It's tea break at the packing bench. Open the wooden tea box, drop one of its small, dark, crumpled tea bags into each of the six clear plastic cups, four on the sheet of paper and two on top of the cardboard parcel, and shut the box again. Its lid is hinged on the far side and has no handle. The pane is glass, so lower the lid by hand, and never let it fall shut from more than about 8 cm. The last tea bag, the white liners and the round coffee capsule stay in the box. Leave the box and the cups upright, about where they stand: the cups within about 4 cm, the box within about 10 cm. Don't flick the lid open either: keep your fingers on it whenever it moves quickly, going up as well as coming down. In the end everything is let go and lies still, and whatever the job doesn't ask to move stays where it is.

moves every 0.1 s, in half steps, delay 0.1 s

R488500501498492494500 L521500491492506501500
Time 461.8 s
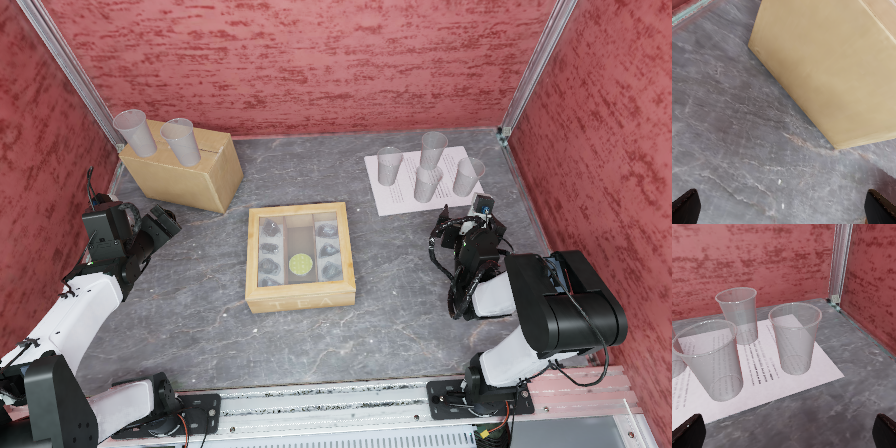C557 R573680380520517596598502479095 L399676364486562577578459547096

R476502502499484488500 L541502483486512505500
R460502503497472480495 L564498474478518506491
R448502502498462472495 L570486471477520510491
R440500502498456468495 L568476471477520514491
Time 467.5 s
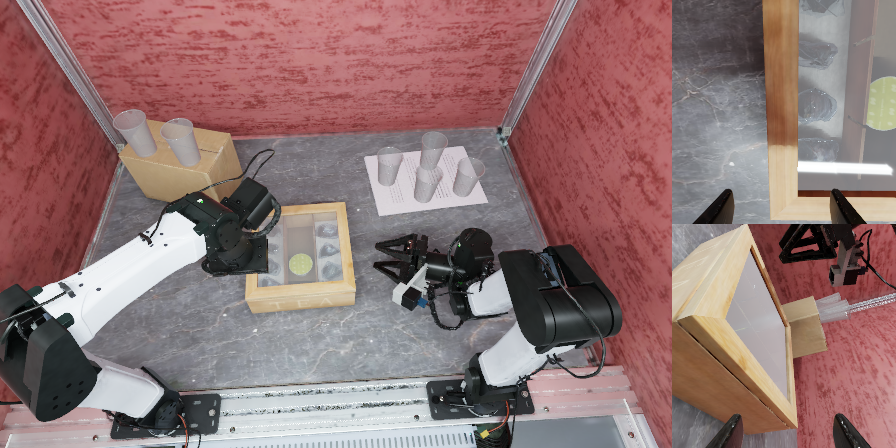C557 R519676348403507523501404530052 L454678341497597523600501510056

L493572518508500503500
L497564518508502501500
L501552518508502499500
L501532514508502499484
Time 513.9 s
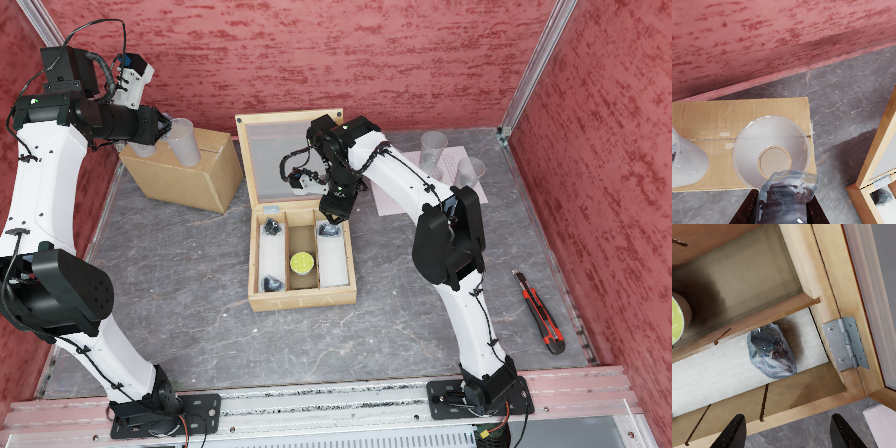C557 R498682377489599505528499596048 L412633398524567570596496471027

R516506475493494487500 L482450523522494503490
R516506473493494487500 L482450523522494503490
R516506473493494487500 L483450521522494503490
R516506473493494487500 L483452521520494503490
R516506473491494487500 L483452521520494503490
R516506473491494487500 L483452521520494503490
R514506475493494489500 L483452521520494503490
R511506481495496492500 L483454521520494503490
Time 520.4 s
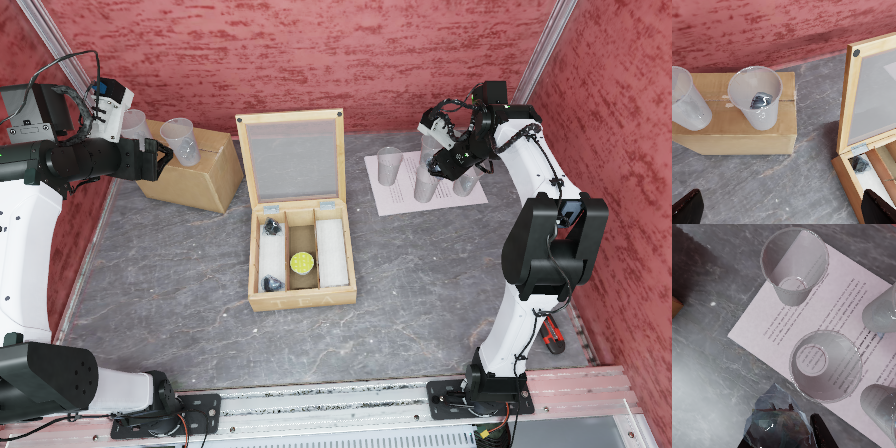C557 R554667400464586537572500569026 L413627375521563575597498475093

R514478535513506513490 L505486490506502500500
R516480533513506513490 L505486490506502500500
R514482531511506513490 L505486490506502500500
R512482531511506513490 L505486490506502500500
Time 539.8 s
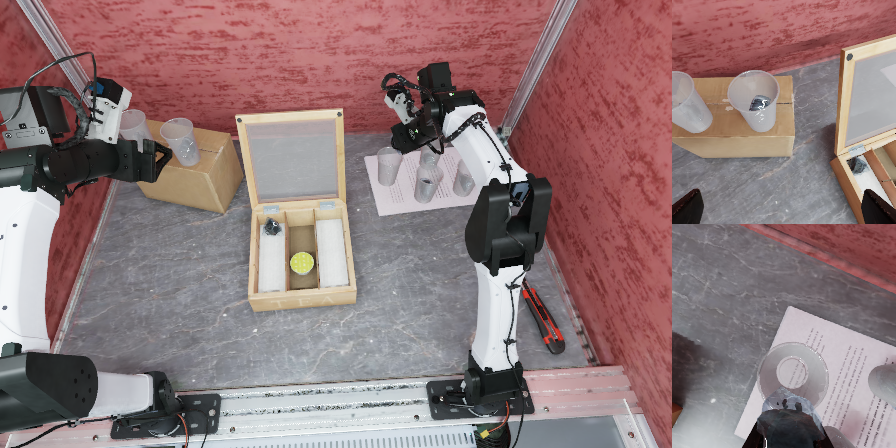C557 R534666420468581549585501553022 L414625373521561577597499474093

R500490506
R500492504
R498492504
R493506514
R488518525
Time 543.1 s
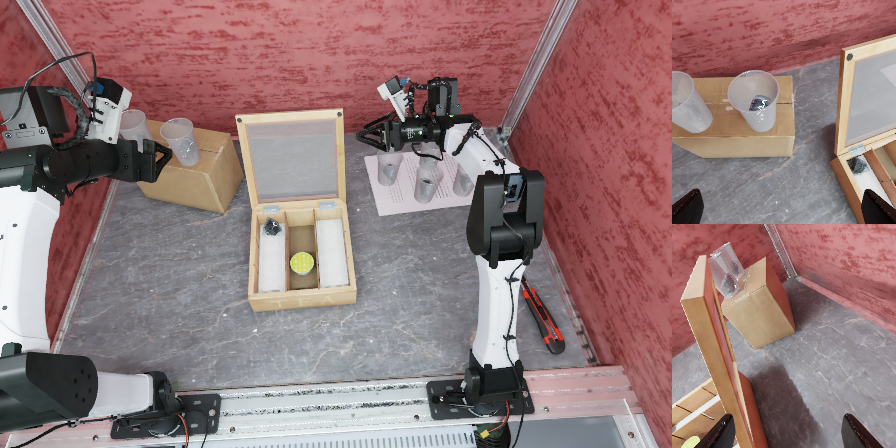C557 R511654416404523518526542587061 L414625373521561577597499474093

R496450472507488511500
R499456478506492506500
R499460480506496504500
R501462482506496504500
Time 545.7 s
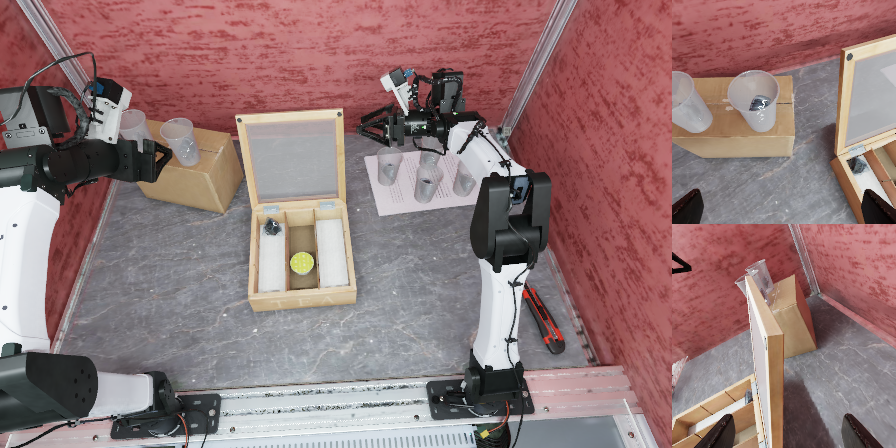C557 R511646413402517513519539590061 L414625373521561577597499474093

R436524492496478500500
R425542489492474499500
R423552487488474497500
R445550488490480497480
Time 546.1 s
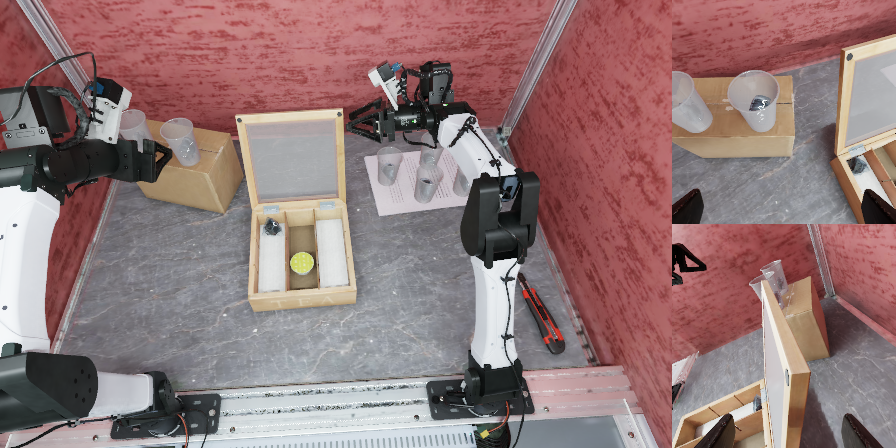C557 R503644412401516505511537592061 L414625373521561577597499474093

R465542488494486498480
R483534485498492498461
R489528487502494500471
R490518475510492501485
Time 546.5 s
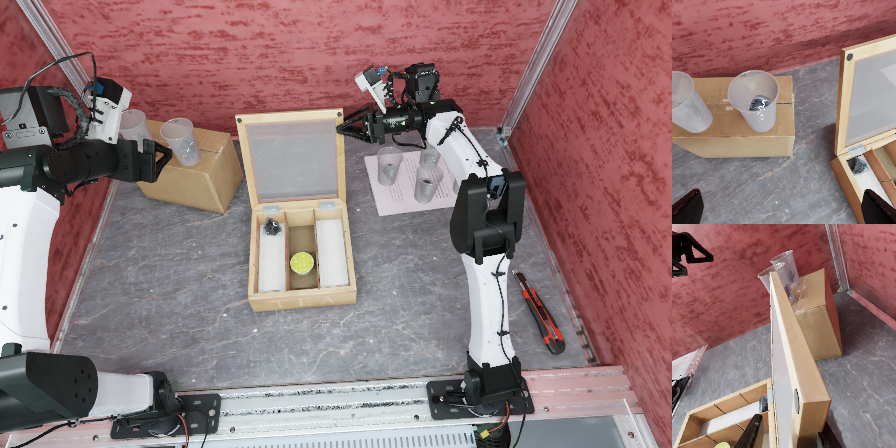C557 R499646410401517499506538592021 L414625373521561577597499474093

R488504463520492501500
R492476441538490503500
R491456423554488506500
R492454415562486506500
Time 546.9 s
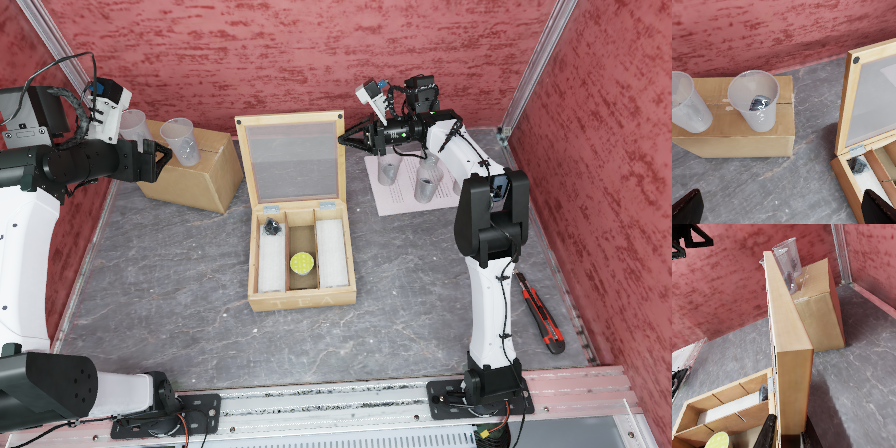C557 R500649404402518499504531595014 L414625373521561577597499474093

R490462415568486507500
R489472419570486507500
R491484419568486509500
R491492421568488509500
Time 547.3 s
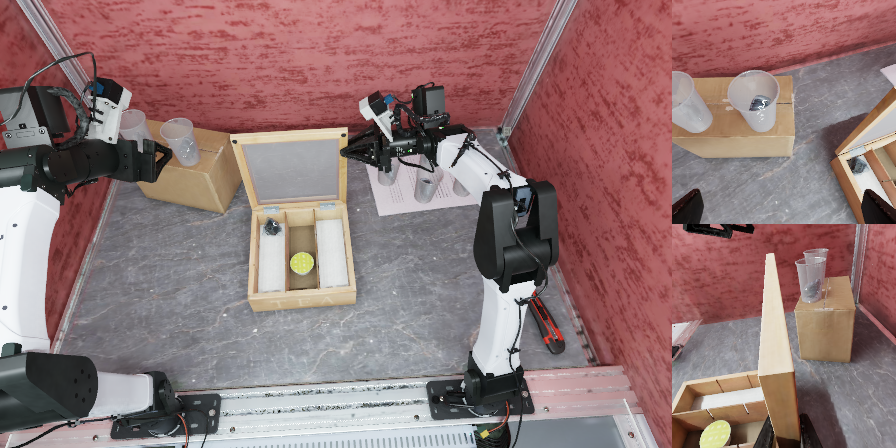C557 R501645390401516499499504600014 L414625373521561577597499474093

R491500423568488509500
R491506425568488507500
R491508429568488507500
R493514429568490507500
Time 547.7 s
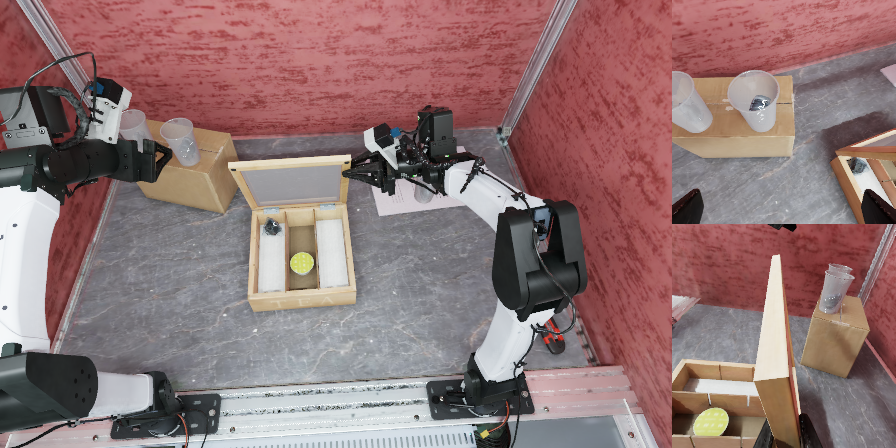C557 R502647378401514498496480598014 L414625373521561577597499474093

R493520429568490507500
R492524433568492509500
R490526437568492509500
R490530441567492511500
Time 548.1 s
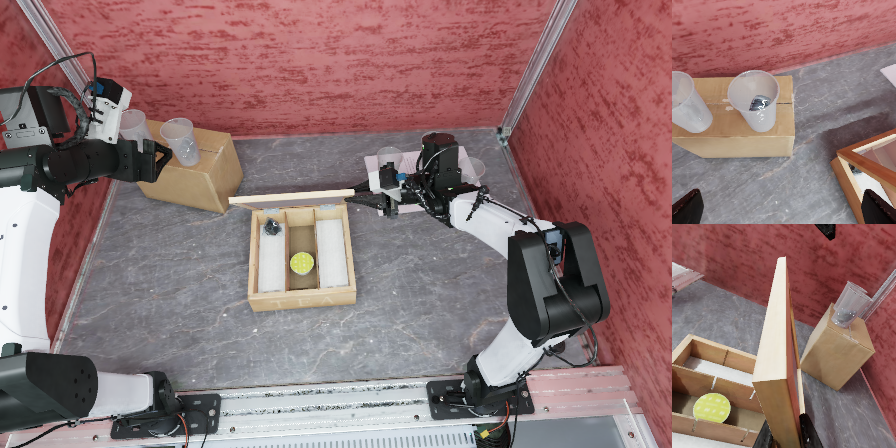C557 R503653365401512498493451587014 L414625373521561577597499474093

R492534445567494511500
R492536447567494511500
R491540451567494511500
R491542455567496511500
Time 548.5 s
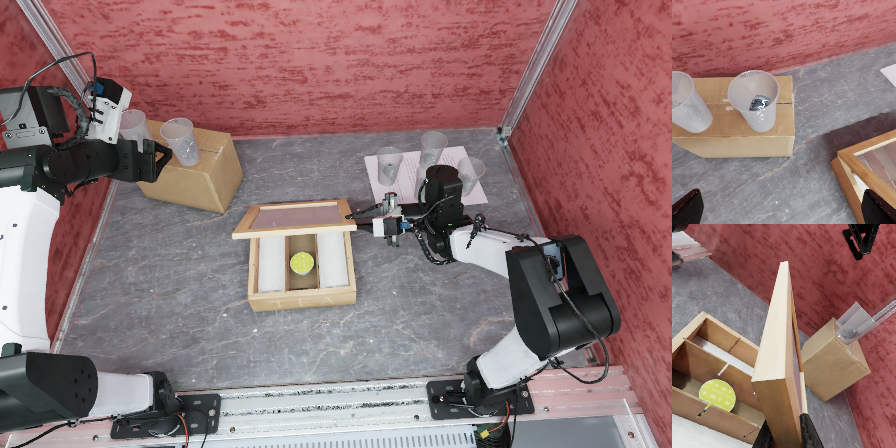C557 R503661355400509499493429570014 L414625373521561577597499474093

R491546457567496511500
R490552463570496509500
R490558473570496507500
R491562479570498505500
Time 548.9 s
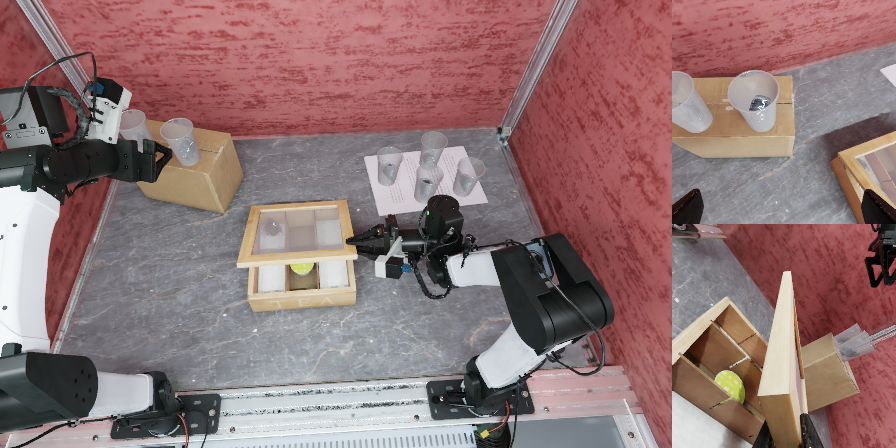C557 R504669348400506497493414551014 L414625373521561577597499474093

R491566483570498503500
R491558489562500502500
R490546495554500502500
R500530502542504501500
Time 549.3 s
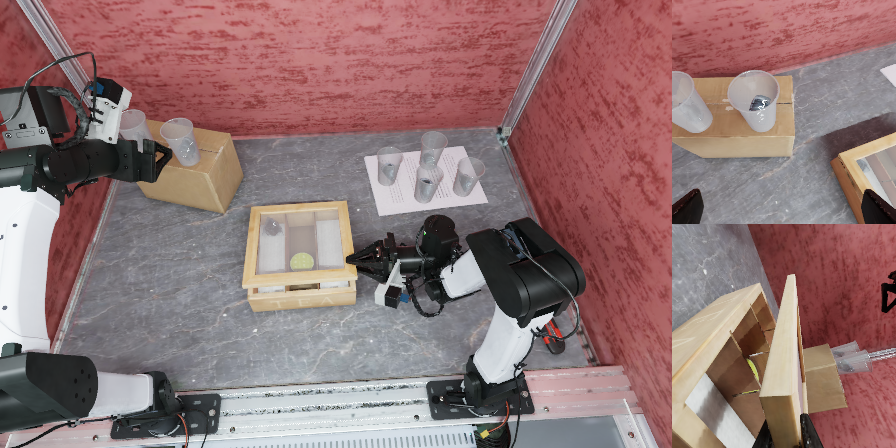C557 R504679344400506496493404527014 L414625373521561577597499474093

R510522505532508500500
R526520506524514500506
R538524505518518497506
R560512508510518499510
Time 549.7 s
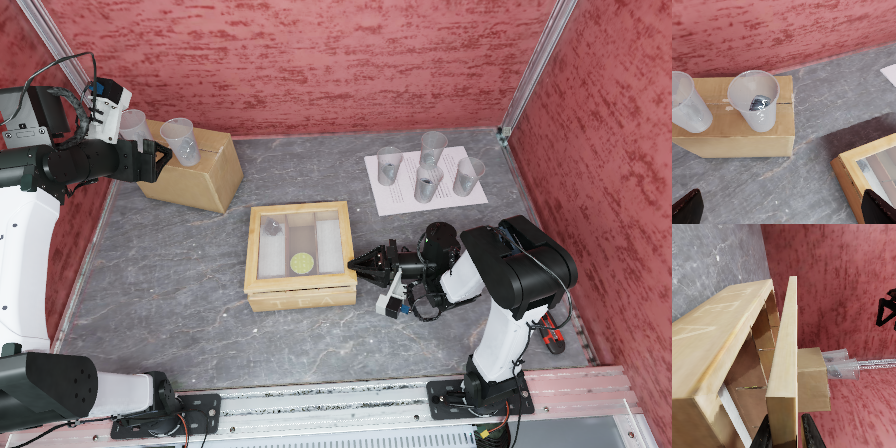C557 R507682343400506500494401513020 L414625373521561577597499474093

R573496511506514498507
R563466510500514500527
R546456501490514501523
R532460494474514500535
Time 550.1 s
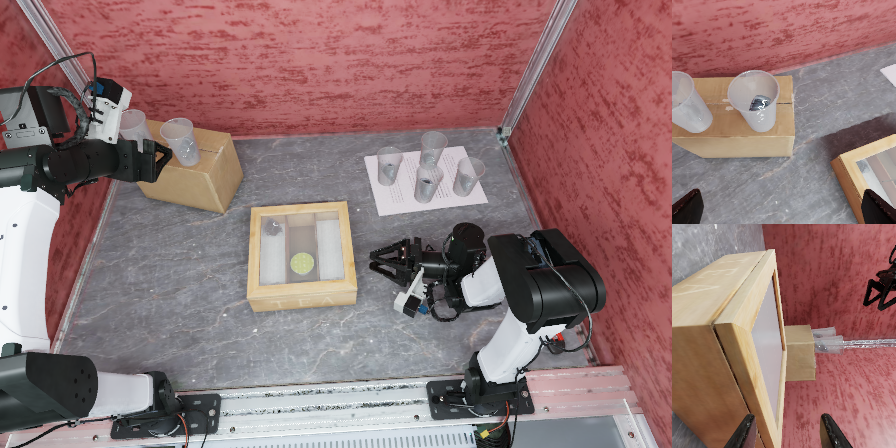C557 R518675345401505511496400505049 L414625373521561577597499474093

R530464498464518502524
R532462504458522501536
R532464506454522503524
R521490509458518501512
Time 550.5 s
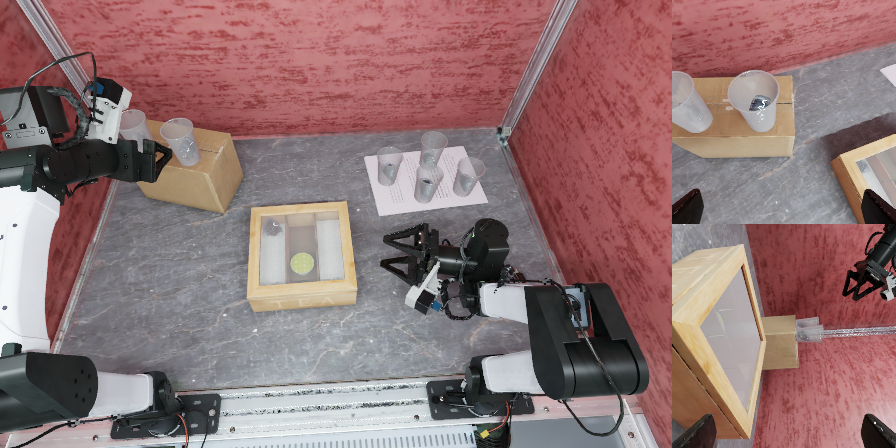C557 R522665344401503517498400509089 L414625373521561577597499474093

R511510515464512500500
R503524518470508500500
R503520520478508499500
R503516520484508499500
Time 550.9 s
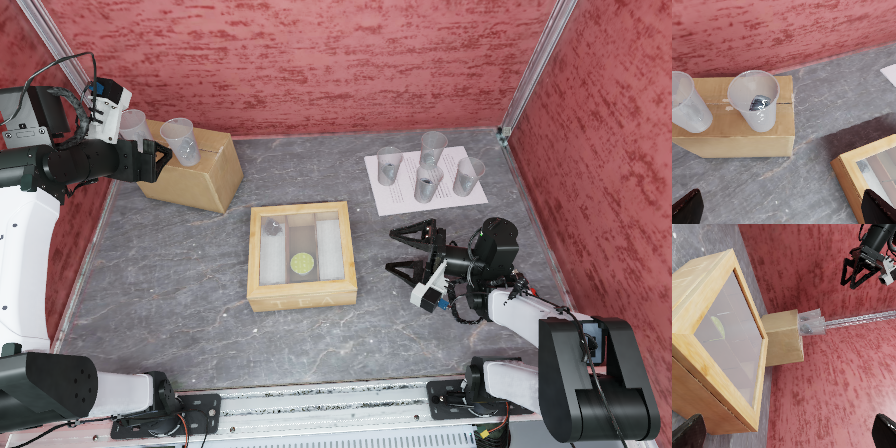C557 R524663343402505519499402519095 L414625373521561577597499474093

R503514520486508499500
R503512520488508499500
R503512520488508499500
R503512520490508497500
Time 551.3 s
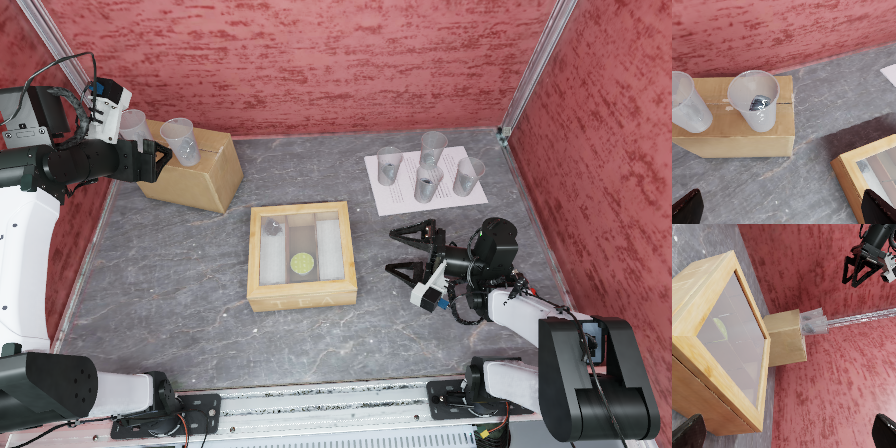C557 R524663343402505519499402522095 L414625373521561577597499474093

R503512520490508497500
R503510520490508497500
R503508520494508498500
R503508520494508498500
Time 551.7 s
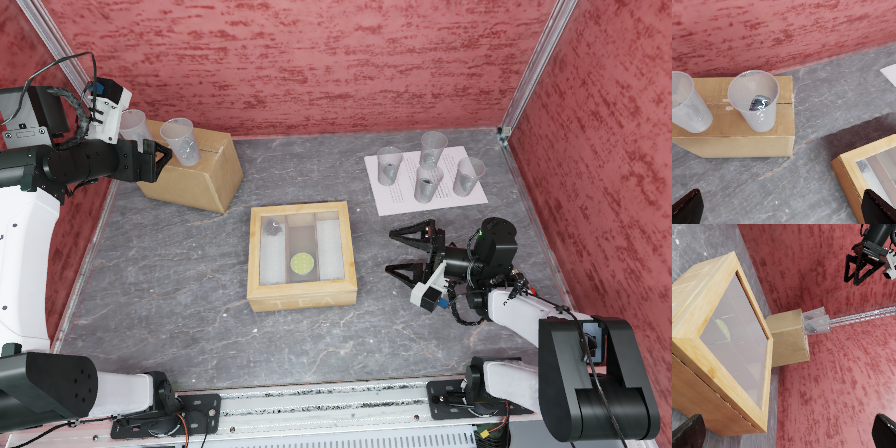C557 R524664343402506519499403524095 L414625373521561577597499474093

R503506520496508498500
R503506520496508498500
R503506520496508498500
R503506520496508498500
R503508520496508498500
R503508518496508498500
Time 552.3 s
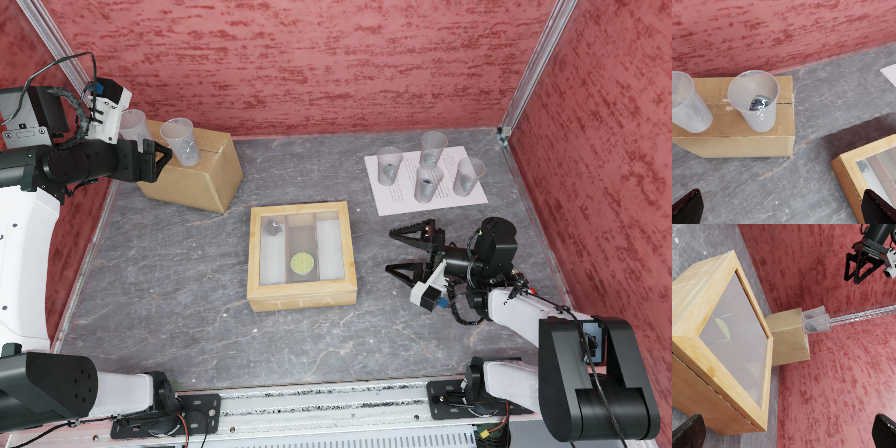C557 R524664344402506520499403524095 L414625373521561577597499474093

R501508514496506500500
R501508510
R501506508
R502506506
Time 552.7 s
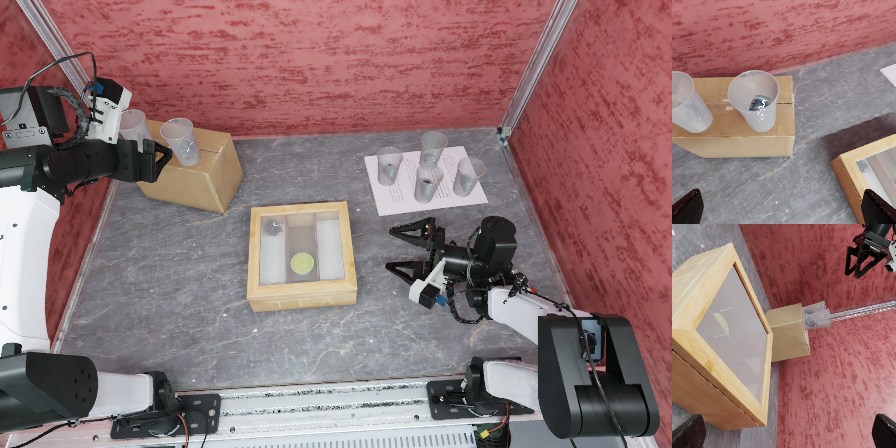C557 R524664345403506522499403524095 L414625373521561577597499474093

R502506506
R502506506
R502506506
R502506506
R500506506
R500506506
R500506506
R500506506
R500506504
R500506504
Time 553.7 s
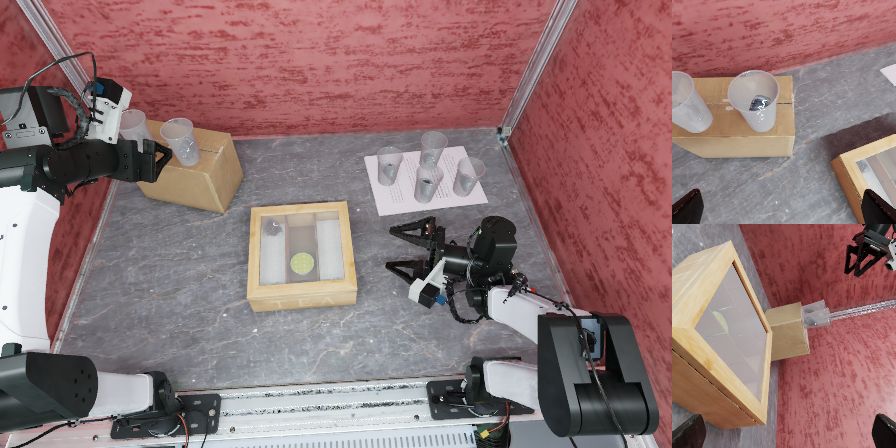C557 R524664345403506522499403524095 L414625373521561577597499474093

R500504502
R500504502
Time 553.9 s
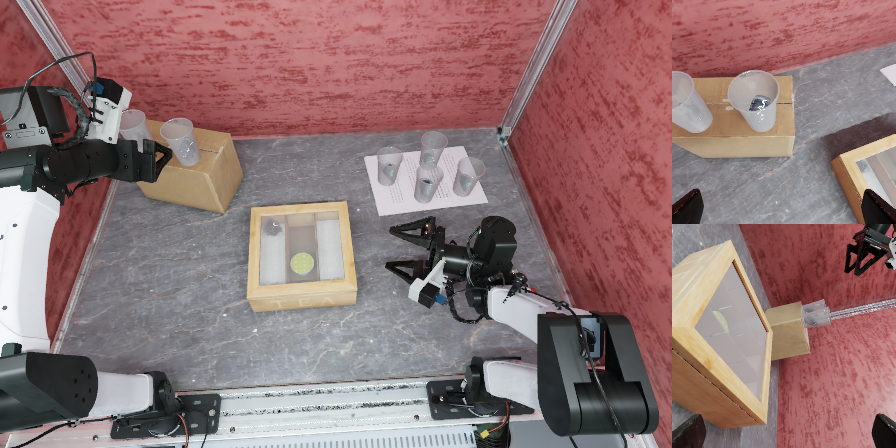C557 R524664345403506522500403525095 L414625373521561577597499474093

done
